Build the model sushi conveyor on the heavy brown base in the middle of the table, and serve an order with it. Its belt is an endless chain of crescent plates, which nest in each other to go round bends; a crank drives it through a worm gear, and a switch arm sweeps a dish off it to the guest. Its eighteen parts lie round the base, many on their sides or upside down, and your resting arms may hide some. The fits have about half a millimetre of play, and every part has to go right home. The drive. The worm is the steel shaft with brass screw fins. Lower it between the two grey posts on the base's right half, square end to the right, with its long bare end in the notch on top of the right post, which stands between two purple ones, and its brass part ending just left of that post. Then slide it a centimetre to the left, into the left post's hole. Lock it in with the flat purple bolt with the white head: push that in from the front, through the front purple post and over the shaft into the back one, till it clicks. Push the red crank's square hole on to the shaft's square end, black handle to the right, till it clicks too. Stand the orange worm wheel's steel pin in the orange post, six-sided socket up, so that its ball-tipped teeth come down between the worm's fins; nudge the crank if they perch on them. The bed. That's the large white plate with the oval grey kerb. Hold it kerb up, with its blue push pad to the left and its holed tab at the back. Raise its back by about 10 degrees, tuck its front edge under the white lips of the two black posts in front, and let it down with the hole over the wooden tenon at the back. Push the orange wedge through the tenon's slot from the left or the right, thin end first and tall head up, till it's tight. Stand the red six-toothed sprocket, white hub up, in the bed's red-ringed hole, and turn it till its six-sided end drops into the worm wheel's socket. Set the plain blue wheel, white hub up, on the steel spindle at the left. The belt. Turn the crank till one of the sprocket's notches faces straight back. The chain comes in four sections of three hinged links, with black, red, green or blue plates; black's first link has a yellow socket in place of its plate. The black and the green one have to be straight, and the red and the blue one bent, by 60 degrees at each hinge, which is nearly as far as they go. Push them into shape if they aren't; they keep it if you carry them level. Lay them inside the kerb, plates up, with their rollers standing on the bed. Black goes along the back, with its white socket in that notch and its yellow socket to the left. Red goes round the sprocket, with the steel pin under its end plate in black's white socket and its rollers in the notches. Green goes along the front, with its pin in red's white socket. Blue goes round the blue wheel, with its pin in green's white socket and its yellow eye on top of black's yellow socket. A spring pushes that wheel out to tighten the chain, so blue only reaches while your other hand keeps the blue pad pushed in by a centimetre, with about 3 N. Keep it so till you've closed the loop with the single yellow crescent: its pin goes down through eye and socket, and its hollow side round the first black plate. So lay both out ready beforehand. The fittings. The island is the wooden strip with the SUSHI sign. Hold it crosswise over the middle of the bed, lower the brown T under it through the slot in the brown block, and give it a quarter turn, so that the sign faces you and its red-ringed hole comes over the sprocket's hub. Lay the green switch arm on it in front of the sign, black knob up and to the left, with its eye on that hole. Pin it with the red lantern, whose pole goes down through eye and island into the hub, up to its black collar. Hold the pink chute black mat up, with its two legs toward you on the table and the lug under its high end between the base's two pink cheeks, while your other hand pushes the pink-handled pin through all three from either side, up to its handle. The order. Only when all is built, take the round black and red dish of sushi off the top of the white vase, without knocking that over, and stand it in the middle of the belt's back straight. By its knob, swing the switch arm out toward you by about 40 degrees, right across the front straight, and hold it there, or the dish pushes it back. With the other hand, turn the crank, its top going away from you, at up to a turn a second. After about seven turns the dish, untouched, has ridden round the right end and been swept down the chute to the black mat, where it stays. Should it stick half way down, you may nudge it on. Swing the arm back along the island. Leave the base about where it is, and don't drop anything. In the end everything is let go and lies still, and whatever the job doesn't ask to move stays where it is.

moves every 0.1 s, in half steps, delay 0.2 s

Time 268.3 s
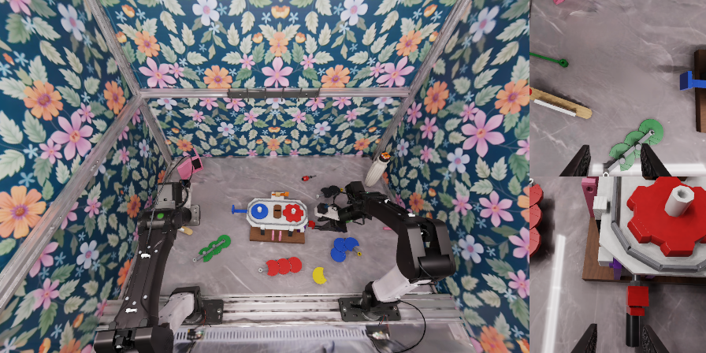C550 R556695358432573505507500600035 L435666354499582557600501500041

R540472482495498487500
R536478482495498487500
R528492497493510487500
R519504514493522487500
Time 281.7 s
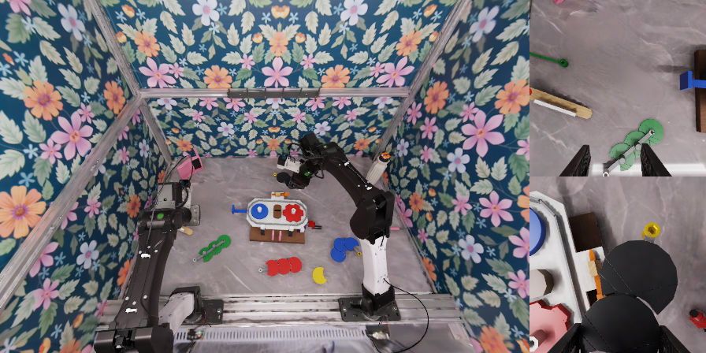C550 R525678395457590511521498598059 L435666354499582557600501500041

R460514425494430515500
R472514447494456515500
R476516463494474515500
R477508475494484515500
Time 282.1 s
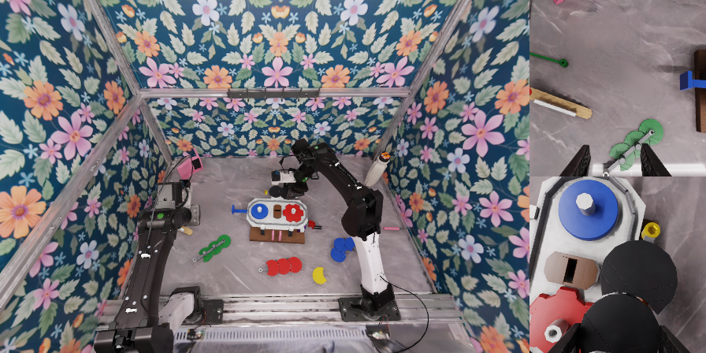C550 R522682385457590494484499599059 L435666354499582557600501500041

R474490483498490516500
R471472489500492518500
R471474487498494518500
R473474485496494518500
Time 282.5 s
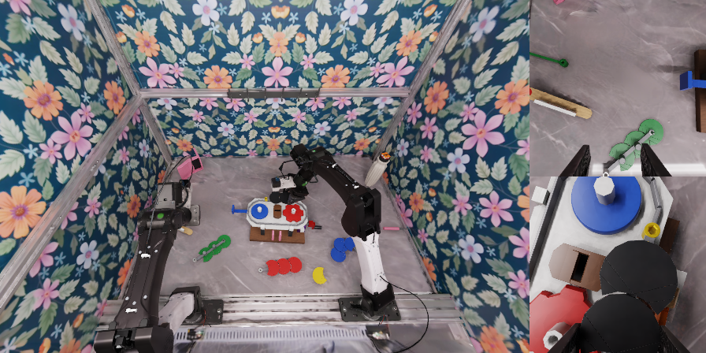C550 R522687384458590490480501598059 L435666354499582557600501500041

R473474485496496518500
R473474485496496516500
R473474485496496516500
R476474483496496516500
R474474483496496516500
R474474483496496516500
R476474483496496516500
R476474483496496516500
R476474483496496516500
R476474481496496516500
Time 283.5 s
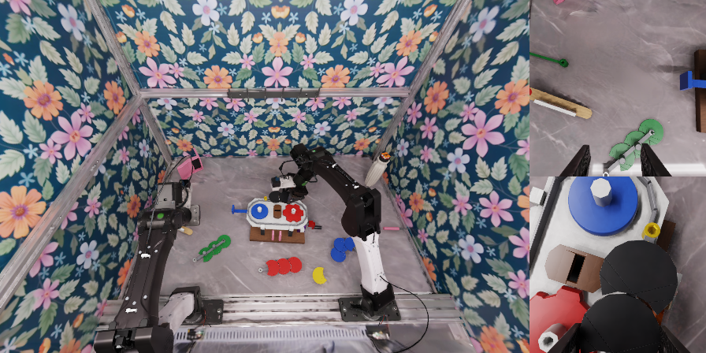C550 R522687384457590491479500598059 L435666354499582557600501500041

R476474481496496516500
R478474483496496514500
R477472485498496514500
R479470486498496514500
R479470488498496514500
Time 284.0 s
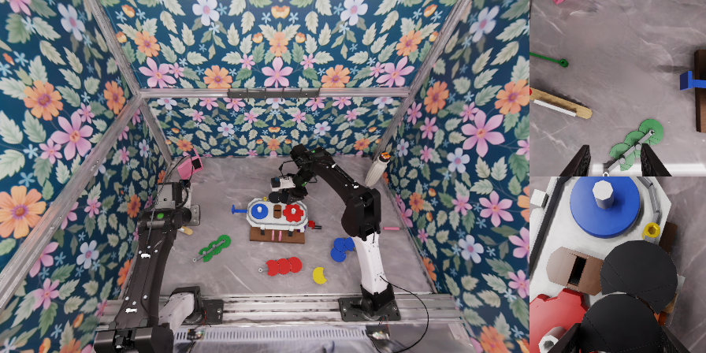C550 R521687384456589490479501598059 L435666354499582557600501500041

R479472488498496514500
R479472488498496514500
R481472488498496514500
R481472488499496512500
R481472488499498512500
R481472488499498512500
R481472488499498512500
R481472488499498512500
R481472488499496512500
R483474488499498512500
R489476493501498508500
R492476495501500506500
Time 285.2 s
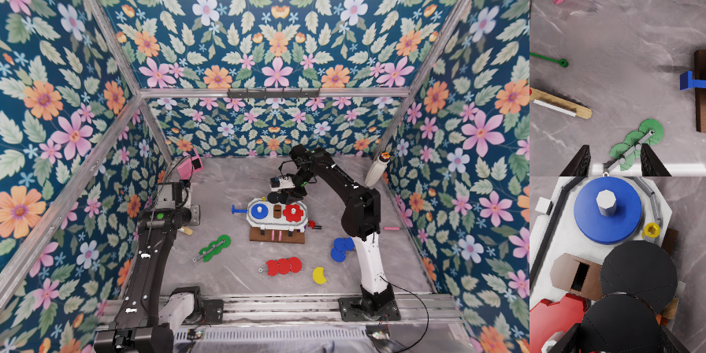C550 R519686383454588488478502597059 L435666354499582557600501500041

R494478495501500506500
R494478495501498506500
R494478495501498506500
R494478495501500506500
R494478495
R494478495
R494478495
R494478497
R496480498
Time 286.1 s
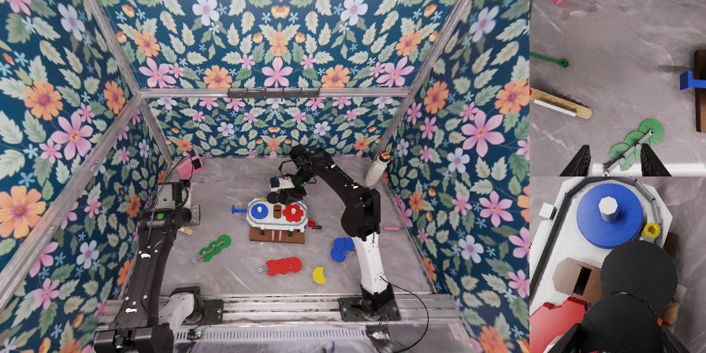C550 R519686382453587488478502597059 L435666354499582557600501500041

R498482498
R498482498
R498484498
R498484498
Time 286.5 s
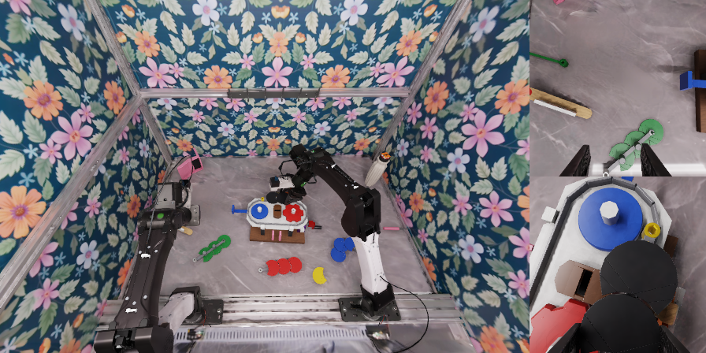C550 R519685382452587487477502597059 L435666354499582557600501500041

R498486498
R498486498
R498486498
R500486498
R500486498
R500488500
R500492500
R500494500
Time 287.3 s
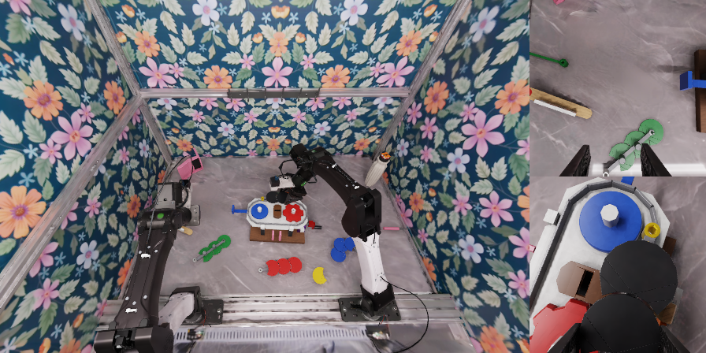C550 R519684382452587488477501597059 L435666354499582557600501500041

R500494500
R500494500
R500494500
R500494500
R500504500
R500514500
R500520500
R500522502
R498514504
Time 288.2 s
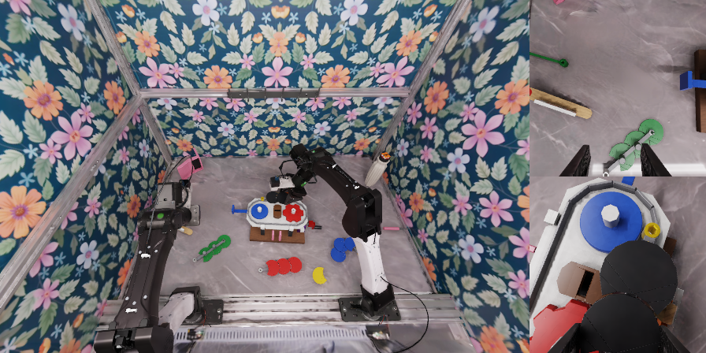C550 R519686382452587488477501597059 L435666354499582557600501500041

R498508504
R500504504
hold
hold
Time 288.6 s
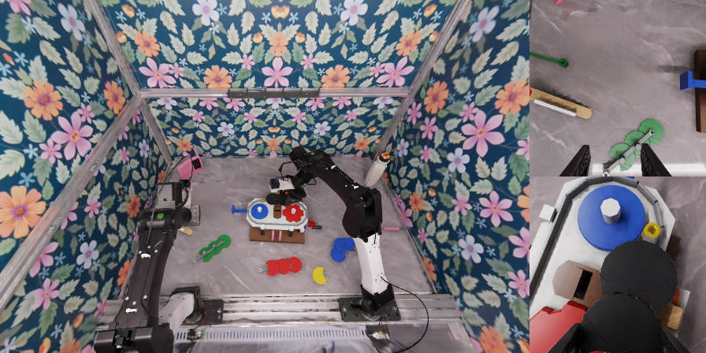C550 R518687382451587488477501597059 L435666354499582557600501500041

hold
R502506500
R502510500
R502512500
R502514502
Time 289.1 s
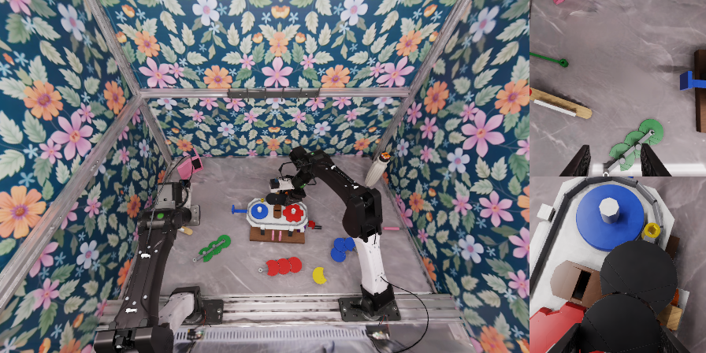C550 R519688382452587488477501597059 L435666354499582557600501500041

R502514502
R500514502
R502510502
R502506500
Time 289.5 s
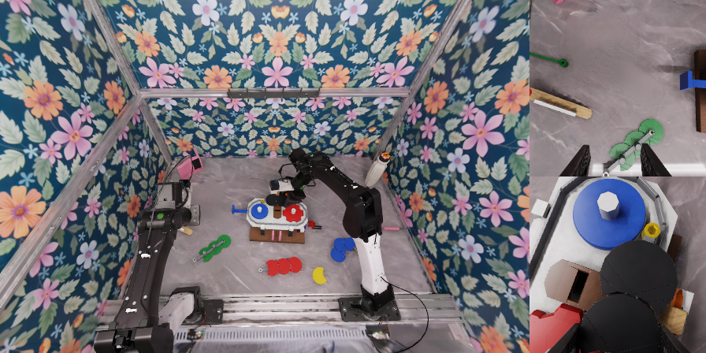C550 R518690382451586488477500597059 L435666354499582557600501500041

hold
hold
hold
hold
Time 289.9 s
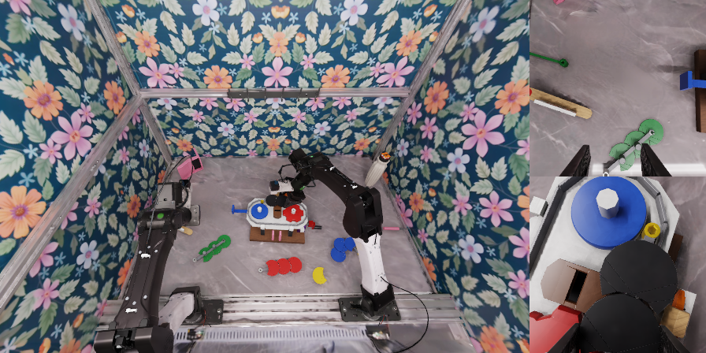C550 R518691382451586488477500597059 L435666354499582557600501500041

hold
R502500500
R502498500500500500514
R502500500500500500511
R502500500500500500507
hold
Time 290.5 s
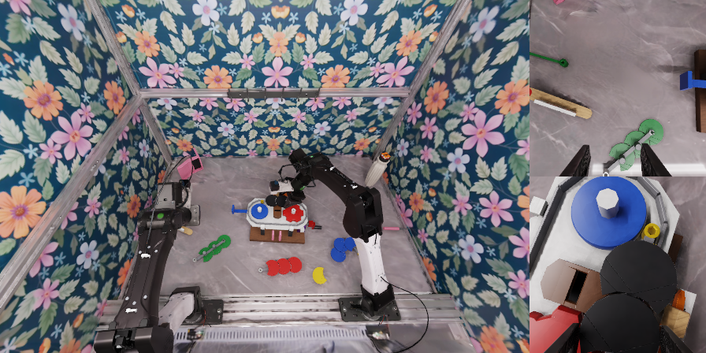C550 R518691382451586488477500597071 L435666354499582557600501500041

hold
R502504500
R502504500
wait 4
R506490503 L517510490500512502500
R512480503 L532520481499524506500
R516466504 L560538464499544510500
R517454506 L579548454498558514500
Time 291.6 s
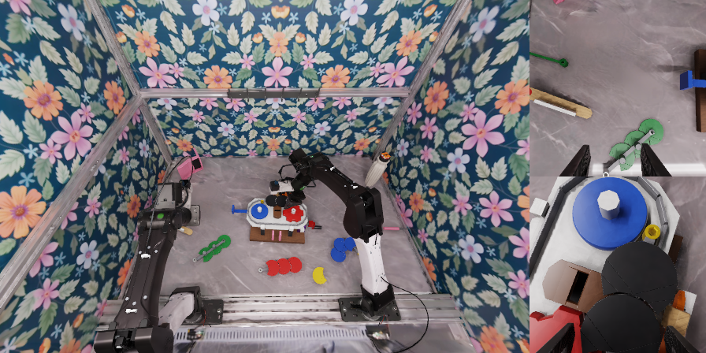C550 R518690382451586488477501597070 L436667353500582557600501498041

R521446506 L599560442498574518460
R524444505 L609566437498584522460
R522452498 L612568436497588524481
R521466496494498497500 L607568439499586524500
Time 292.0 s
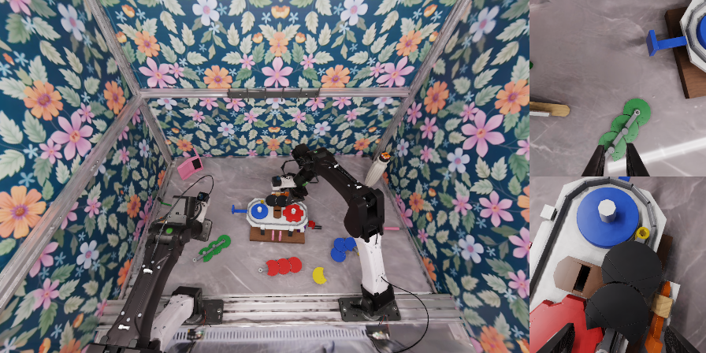C550 R521682384450586491478498598070 L451677343514584552593507463000

R515492490489510495500 L601566443502582522500
R509508491485522494500 L601564443502580522500
R507512489483542492500 L601562445504580521500
R505500489485556492500 L600562447504578521500
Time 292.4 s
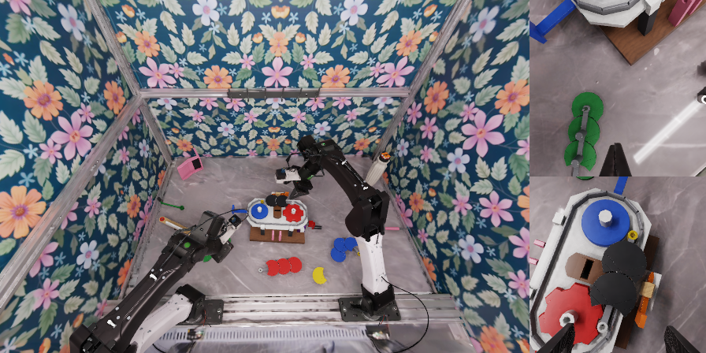C550 R523676383450586491481499598070 L469688331527588539564514424000

R507484489489576491500 L590562453502570518500
R507478489493592491500 L583554459502564514500
R512486485491604489510 L567550477505546509500
R515494488489614489510 L556548488506534505500
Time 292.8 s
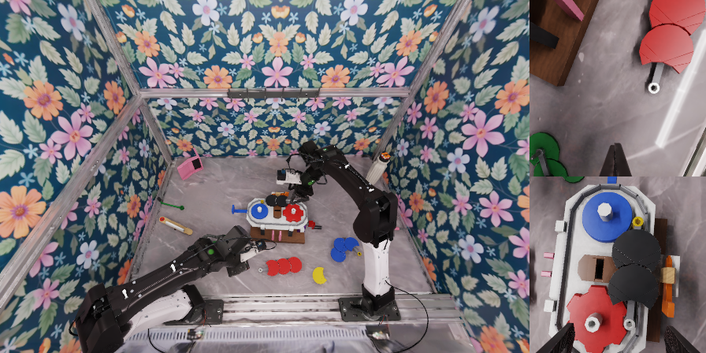C550 R525676377452588497512510599070 L484698322530592524527516405000

R521500488489618489506 L536544500506520503500
R528508485487622487500 L525536507504512500500
R537512476487624487500 L515520506504506498500
R541512470487626487500 L510512503504506498500
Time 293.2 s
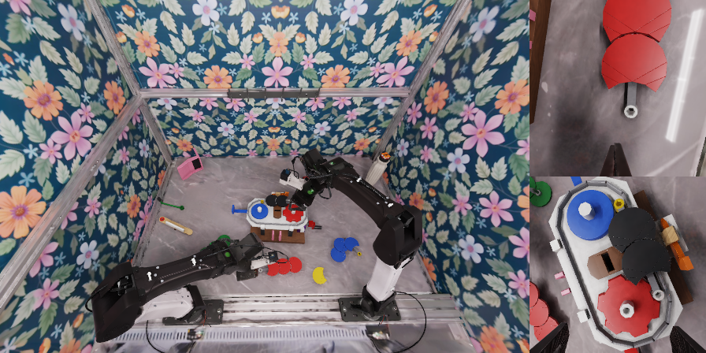C550 R528675369461591512560516579080 L490705320530593521514518403000

R550516461489626487500 L504508498
R555518456490626485500 L500508496
R562522444490624485500 L498508496
R567526437490624483500 L498508496
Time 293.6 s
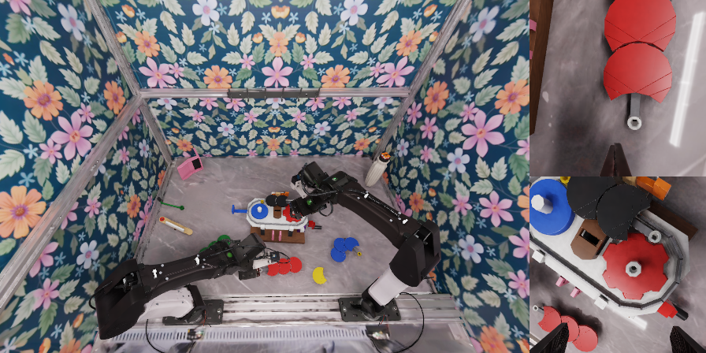C550 R534677359476595520593516533080 L492706321532592523514519403000

R574530428488622483500 L498508496
R579532422488618481500 L496508496
R576530428490608481500 L497508494
R574530432492598481500 L497508494
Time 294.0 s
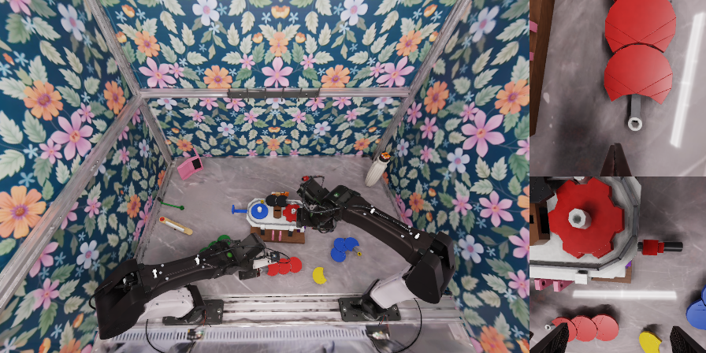C550 R542681345493598519597511478080 L492706321533592523513519403000

R564524445496580481500 L496508496
R557522454498566482500 L496508496
R546516469502550484500 L497508494
R539512478502538484500 L497508494
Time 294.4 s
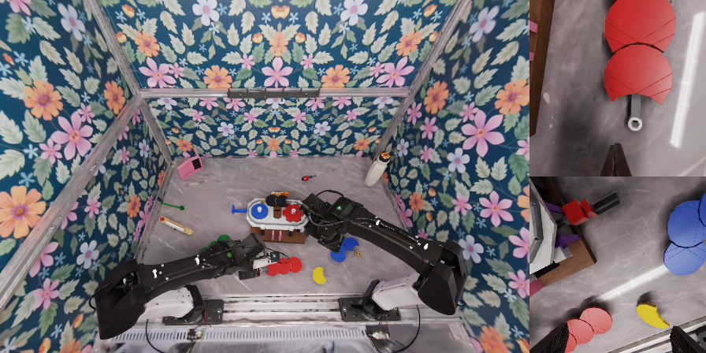C550 R550685334503599513581505441080 L492706321533592523513519403000

R529508493504524486500 L497508494
R522504500505514487500 L497508494
R519502506505506487500 L497508494
R517502506505504487500 L497508494
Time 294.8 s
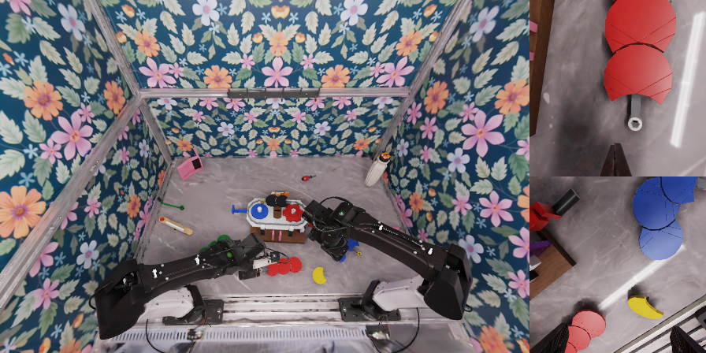C550 R553686331506599510571503430080 L492706321533592523513519403000

R517502508505502487500 L497508494
R517502508505502487500 L498508496
R517502508505500487500 L498506496
R517502508505500487500 L500504498
